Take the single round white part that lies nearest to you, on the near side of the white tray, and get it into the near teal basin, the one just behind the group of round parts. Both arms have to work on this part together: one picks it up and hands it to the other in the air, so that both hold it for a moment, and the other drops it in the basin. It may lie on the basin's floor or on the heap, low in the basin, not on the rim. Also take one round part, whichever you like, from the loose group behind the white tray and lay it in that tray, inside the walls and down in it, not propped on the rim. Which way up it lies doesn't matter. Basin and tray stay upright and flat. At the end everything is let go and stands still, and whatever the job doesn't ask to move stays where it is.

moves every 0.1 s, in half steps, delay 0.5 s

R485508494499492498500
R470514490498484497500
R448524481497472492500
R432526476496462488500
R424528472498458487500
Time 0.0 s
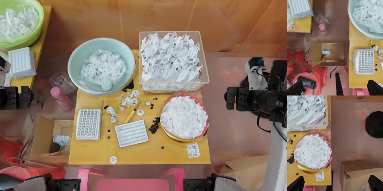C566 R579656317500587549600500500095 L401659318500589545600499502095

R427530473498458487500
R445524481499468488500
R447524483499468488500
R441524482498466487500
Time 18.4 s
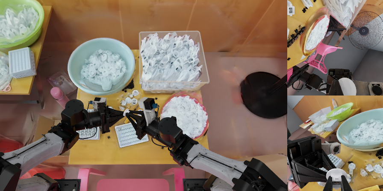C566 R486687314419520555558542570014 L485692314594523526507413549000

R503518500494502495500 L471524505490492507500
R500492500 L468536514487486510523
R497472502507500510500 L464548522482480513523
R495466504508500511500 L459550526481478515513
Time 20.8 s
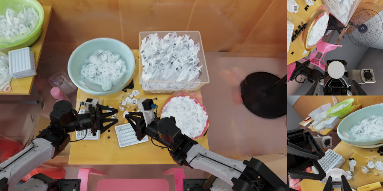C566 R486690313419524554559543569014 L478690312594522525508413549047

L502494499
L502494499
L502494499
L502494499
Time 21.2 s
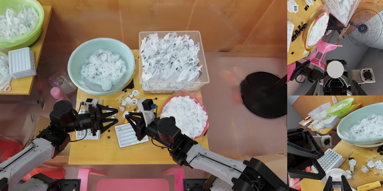C566 R486690313420525554559543568014 L478689311594522525508413548047

L502494499
L502494499
L502496499
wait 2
L514502505
L526504508
L528508514
L528510517
L521510521497494500500
L519508521497492500500
L519508521496492501500
L513508518496492501500
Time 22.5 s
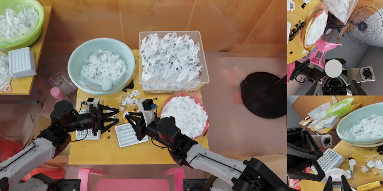C566 R486690313420525554559543568014 L481689311595521523508412547047

L515508519496492501500
L516510518496492501500
L515512516494494502500
L508510514496494501500
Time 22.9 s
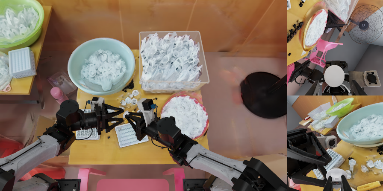C566 R486690313420525554559543568014 L484690312595521523508412546047

L502508513496492501500
L501508512496492501500
L501510512494494502500
L500512510494494502500
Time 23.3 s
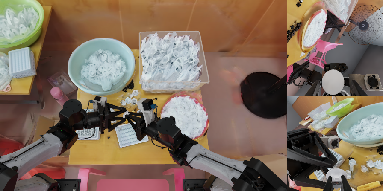C566 R486690313420525554559543568014 L486690313595521523508412546047

L502510509494496502500
L502506506
L501502504
hold
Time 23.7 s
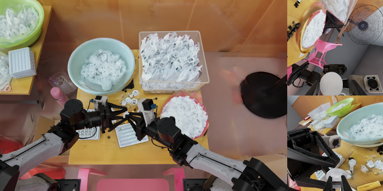C566 R486690313420525554559543568014 L487690314595520524508411546047

hold
hold
hold
L500504497498500501495
